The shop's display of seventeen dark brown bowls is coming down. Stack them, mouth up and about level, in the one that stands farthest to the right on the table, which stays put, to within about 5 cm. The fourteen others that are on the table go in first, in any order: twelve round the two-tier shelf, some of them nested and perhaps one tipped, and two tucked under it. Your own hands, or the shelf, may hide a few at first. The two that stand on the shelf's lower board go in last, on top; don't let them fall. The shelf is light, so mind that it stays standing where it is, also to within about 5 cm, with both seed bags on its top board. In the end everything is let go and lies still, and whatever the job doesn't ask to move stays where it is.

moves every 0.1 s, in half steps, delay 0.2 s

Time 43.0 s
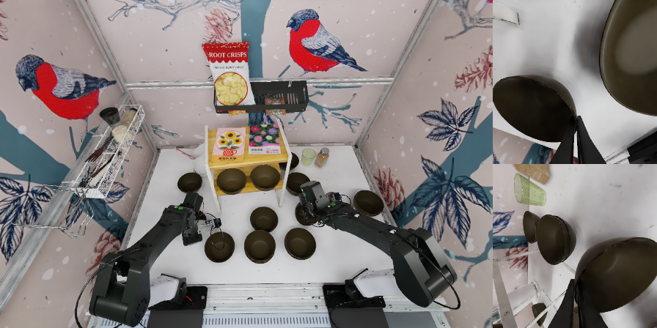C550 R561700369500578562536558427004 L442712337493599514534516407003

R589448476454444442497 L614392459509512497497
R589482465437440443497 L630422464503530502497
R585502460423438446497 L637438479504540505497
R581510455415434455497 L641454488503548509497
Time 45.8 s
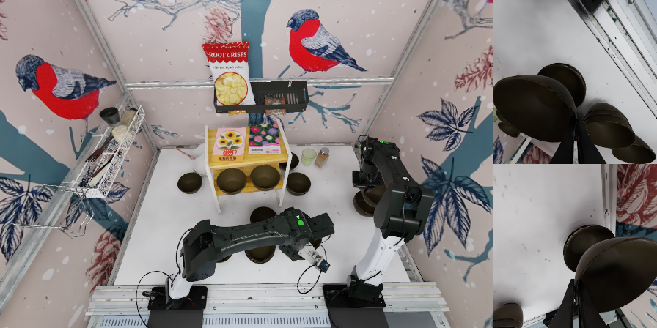C550 R618695374523597495595476478004 L541693319515598515435521427003

L502496501
hold
hold
L502496501
L502496501
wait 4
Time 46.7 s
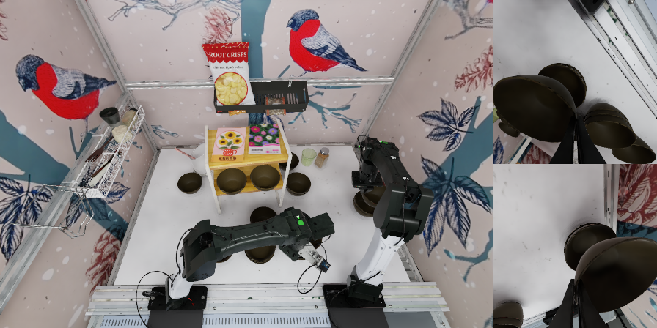C550 R618695373523597494595476479004 L541693319515598516435522427003

hold
R501522520513498501497 L503526499501502498497
R500546538526498505497 L507552500499502497497
R497566524522498507497 L501576498497502501497
R495564508519500507497 L492584497496500507497
R496540507516500505498 L492570497496500507497
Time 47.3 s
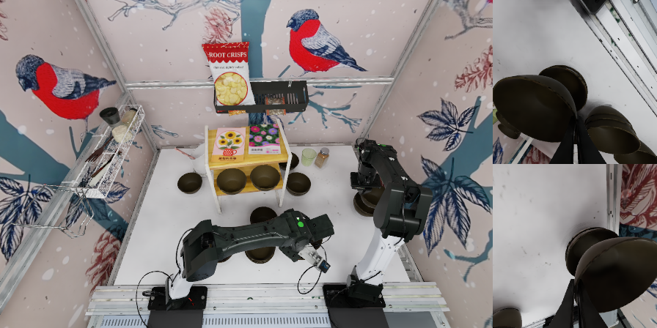C550 R618701375523597496595477478004 L542697319516597516435522427003

R498520506514500504498 L491558496496500507497
R502502508512500503497 L491538496
R501502503509500504498 L491524496
R502500501508500503527 L492516497496500502527
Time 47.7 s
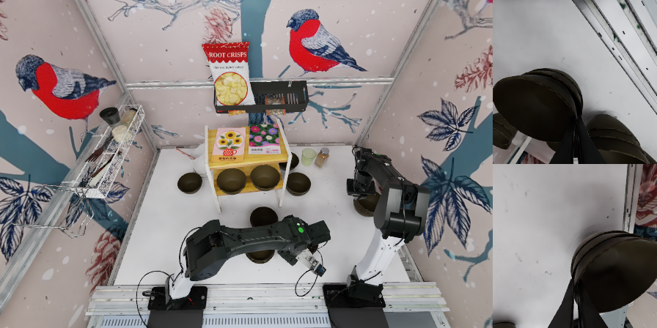C550 R616709374521598498595479478004 L541706319513598515434519427003

R503500499508500503527 L491512496496500502527
R500500488501500503519 L480512494495500508519
R496496476495502504500 L469512489494500513500
R489468476496500507500 L473486487492496509500
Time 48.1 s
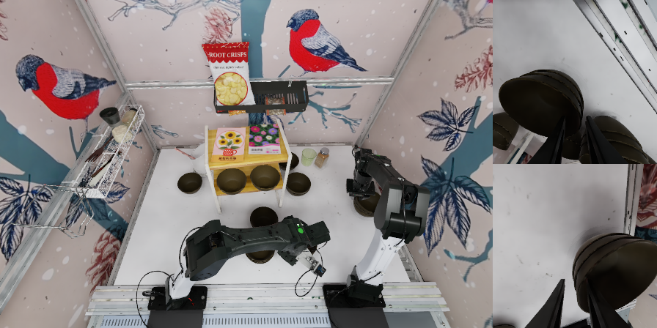C550 R616710374521598499595480478028 L541707319513598515434520427029

R484442478496500507500 L481458485493492503500
R467418481501500513500 L480436494491474492500
R455400485507500514500 L477424502488456478500
R423408453507498523515 L430422517483428470507
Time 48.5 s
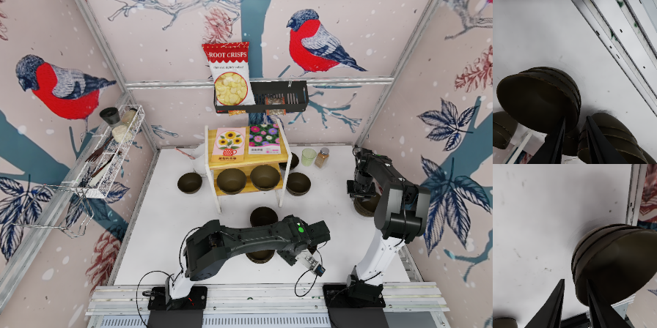C550 R616707372519598496596480478029 L540705318512598514435518426029

R397422424504494531515 L389424533479406463507
R377446392500490538508 L358440547478390457500
R369466375495490542500 L356454550476382452500
R369482371494488543500 L367468548478382445500
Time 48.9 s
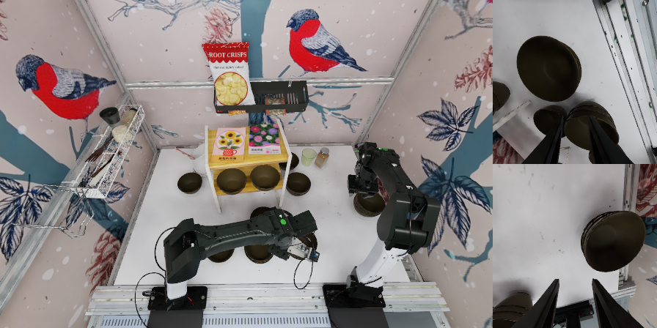C550 R609695369514599501597487479043 L531696320518597514458520412035

R370488374495486544500 L376476549480382442500
R371492379499482542500 L382480550484384440500
R371492382504480543500 L387480551486386436500
R384500399507478538500 L388484552490386434500
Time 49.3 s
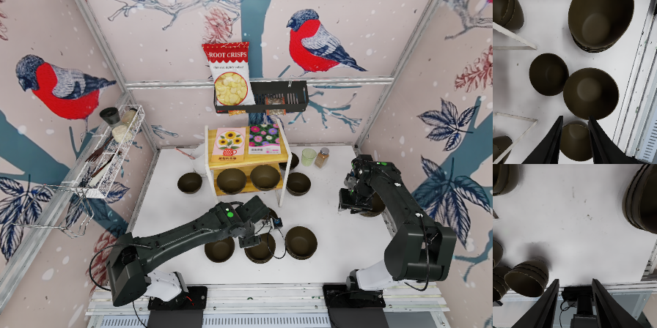C550 R588690348494600501599506488043 L500690330531592522527514405035

R398510415508478531500 L387488554492386435500
R426528441504484524500 L386496552491386440500
R447542461499490516500 L382500555489386443500
R467538481497496512500 L380510558479386451500
